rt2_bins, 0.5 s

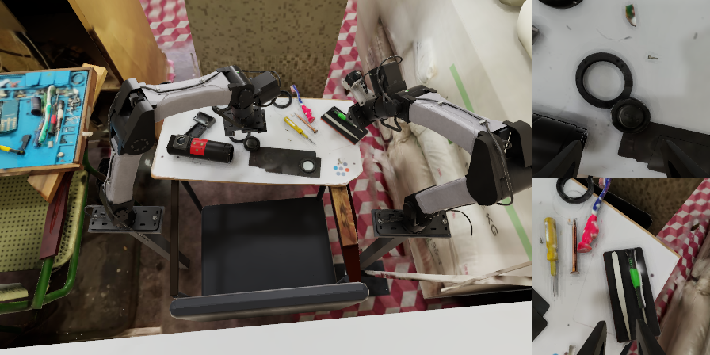R 299 -251 105, 45 32 -83, 58 -81 0, 28. L 257 67 76, 16 2 -99, 15 -99 0, 72. Camera -289 -25 908, 43 3 -90, 2 -100 -2

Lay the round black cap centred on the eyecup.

0 125 129 131 133 123 125 179 128 124 113 127 131 129 54
